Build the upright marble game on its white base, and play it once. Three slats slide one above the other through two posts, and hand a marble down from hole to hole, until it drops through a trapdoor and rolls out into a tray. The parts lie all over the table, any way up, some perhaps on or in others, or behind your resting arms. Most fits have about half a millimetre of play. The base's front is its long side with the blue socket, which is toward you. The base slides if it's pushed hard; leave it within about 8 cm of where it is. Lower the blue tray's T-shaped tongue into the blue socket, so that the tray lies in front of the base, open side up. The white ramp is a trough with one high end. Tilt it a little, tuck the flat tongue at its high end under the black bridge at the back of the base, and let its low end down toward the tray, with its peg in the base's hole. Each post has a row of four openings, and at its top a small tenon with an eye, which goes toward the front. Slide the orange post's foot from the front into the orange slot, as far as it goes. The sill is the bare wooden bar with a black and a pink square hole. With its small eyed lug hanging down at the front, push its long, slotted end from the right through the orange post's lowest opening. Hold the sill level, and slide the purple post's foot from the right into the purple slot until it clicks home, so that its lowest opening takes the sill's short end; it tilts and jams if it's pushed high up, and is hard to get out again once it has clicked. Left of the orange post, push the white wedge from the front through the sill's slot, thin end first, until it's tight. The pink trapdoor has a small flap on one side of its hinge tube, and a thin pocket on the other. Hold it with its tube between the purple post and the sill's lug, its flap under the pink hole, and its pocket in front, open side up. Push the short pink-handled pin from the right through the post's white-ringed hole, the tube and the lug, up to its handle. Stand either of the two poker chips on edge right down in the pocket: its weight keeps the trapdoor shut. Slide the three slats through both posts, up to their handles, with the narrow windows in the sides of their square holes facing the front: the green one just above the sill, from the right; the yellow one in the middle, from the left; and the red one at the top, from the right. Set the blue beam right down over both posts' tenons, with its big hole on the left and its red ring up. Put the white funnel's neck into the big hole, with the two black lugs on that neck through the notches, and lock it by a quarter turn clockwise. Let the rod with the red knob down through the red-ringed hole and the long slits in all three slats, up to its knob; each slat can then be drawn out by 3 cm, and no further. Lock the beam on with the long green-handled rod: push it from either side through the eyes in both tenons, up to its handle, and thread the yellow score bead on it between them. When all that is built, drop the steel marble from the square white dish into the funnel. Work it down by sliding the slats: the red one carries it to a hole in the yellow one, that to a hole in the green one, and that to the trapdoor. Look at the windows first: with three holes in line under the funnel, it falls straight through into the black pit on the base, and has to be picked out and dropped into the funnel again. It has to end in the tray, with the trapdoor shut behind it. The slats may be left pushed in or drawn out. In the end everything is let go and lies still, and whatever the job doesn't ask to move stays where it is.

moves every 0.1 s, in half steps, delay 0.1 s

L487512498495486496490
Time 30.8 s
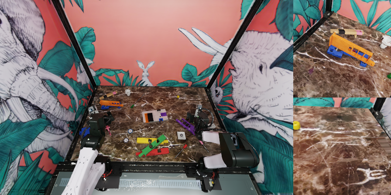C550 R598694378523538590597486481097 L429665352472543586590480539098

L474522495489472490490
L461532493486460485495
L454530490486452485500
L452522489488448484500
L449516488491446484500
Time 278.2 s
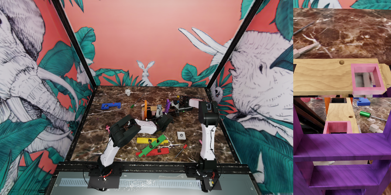C550 R542706386404527497497501600054 L524698381496541591600500505008

R490500499
R490500499
R490500499
R490500499
R490500499
R500500500500500500490
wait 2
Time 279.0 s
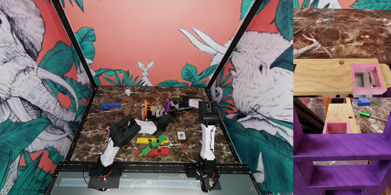C550 R542706386404527496497501600054 L524698381496541591600500505008

R505500501
R505500501
R505500501
R505500501498502501520
R505500501498502501520
R505500501498502501515
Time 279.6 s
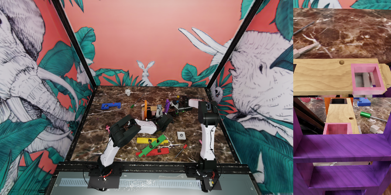C550 R541706386404527496496501600065 L524698381496541591600500505008

R507500500
R507500500
R507500500
R507498500
R507498500
R507498500
R508498502
R508498502
R508498502
R508498502
R508498502
R508498502
R506498503
R508498502
R505498501
R505498501
R504498500
R505498501
R505498501
R505498501
R505498501
R505498501
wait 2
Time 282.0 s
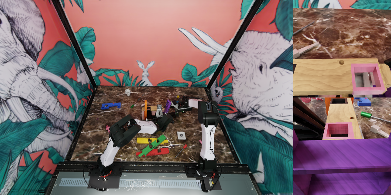C550 R541706386404526496496502600072 L524698381496541591600500505008

R522494501
R540488502
R557484506
R562488503
R540528493496498489500
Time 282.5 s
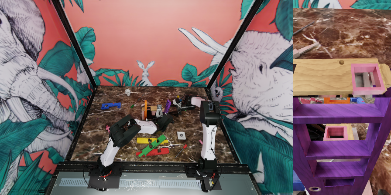C550 R547701388403526498498498600072 L524698381496541591600500505008

R515564486491496480500
R501584486489496474500
R496584486490496476500
R494580490491496477460
R494572494493496481460
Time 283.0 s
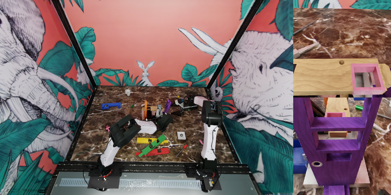C550 R552704387405533499498498600063 L524698381496541591600500505008

R495568496493498483460
R497568495492498486467
R498570492490498487476
R497570490490498487500
R497568490490498487500
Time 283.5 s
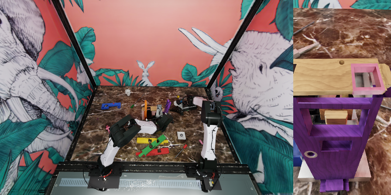C550 R552708388407537499498497600000 L524698381496541591600500505008

R494560490490498487500
R495554491491498489500
R496550489490498492500
R497548490490498492500
R496548489490498492500
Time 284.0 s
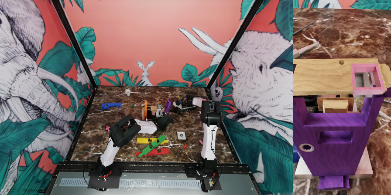C550 R552710388408539499498497600000 L524698381496541591600500505008

R496546489490498492500
R496546489490498492500
R496546489489498493500
R496546489490498492500
R496546489490498492500
R496544489490498492500
R496544489490498494500
R496544489490498494500
R496544489491498493500
R496544489490498494500
R496544489490498494500
R497544490491498493500
R496544489491498493500
R496544489490498494500
R496544489490498494500
R497542490491498493500
R497542490490498494500
R497542490490498494500
R497542490490498494500
R497542490491498493500
R493542488490498494500
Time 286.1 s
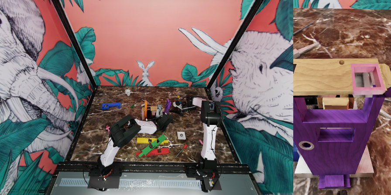C550 R552711388408540499498497600000 L524698381496541591600500505008

R488538488491498493500
R489532490494498494500
R493530492494498494500
R497526495494498494500
R500526496495500496500
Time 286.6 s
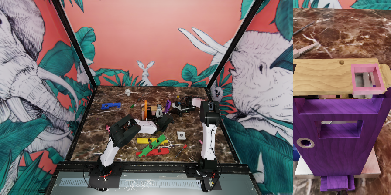C550 R551713387409540498497499600000 L524698381496541591600500505008

R498526497495500496500
R498526497495500496500
R499526494495498496500
R499524494495498496500
R499524494495498496500
R499526494494498494500
R499524494494498494500
R499524494495498496500
R499524494495498496500
R499524494495498496500
R499524494495498496500
R499524494495498496500
R499524494495498496500
R499524494495498496500
R499524494495498496500
R497522495495500496500
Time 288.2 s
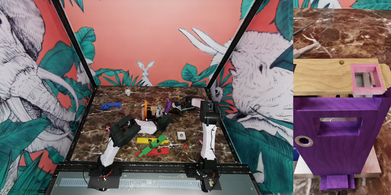C550 R551714387409541497497500600000 L524698381496541591600500505008

R498514497
R497506499
hold
hold
R493502500
R488502500
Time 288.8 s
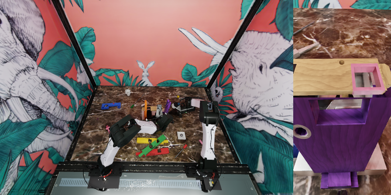C550 R550716386409542497497501600000 L524698381496541591600500505008

R486502499
R484500500
R485496502
R485496502
R487496501
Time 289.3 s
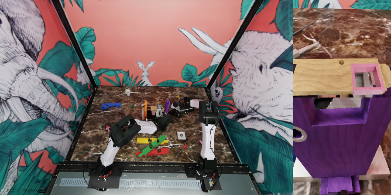C550 R548716386409541497498504600000 L524698381496541591600500505008

R488498500505498497500
R488498500507496496500
R488498500507496496500
R488498500507496496500
R488498500507496496500
R488498500507496496500
R488498500507496496500
R500500500500500500500
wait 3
R500498500
R500496500
R500494500
R500492500
R497492499
R495492499
R490492499
R487492498
R486492499
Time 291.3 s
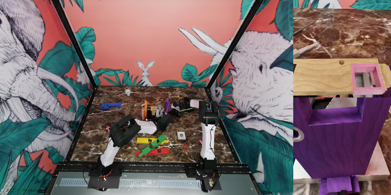C550 R548716386409540497499505600000 L524698381496541591600500505008

R481492499
R481492499
R483492498
R490492499
R497492499
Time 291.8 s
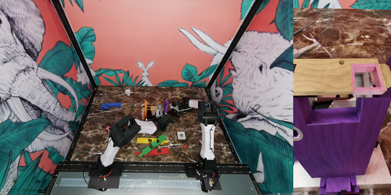C550 R546716386408540496498505600000 L524698381496541591600500505008

R499492498
R500492500
R499492498
R499492498
R500492500
R500492500
R499492498
R499492498
R500492500
R499492498
R499492498
R500492500
R500492500
R500492500
R499492498
R499492498
R500492500
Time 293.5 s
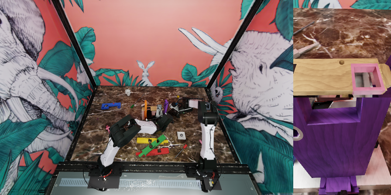C550 R546716386408540496498505600000 L524698381496541591600500505008

R499492498
R500492500
R500492500
R499492498
R502490499
R503488498
R502482499
R499478498
R499478498
R499478498
R499478498
R499478498
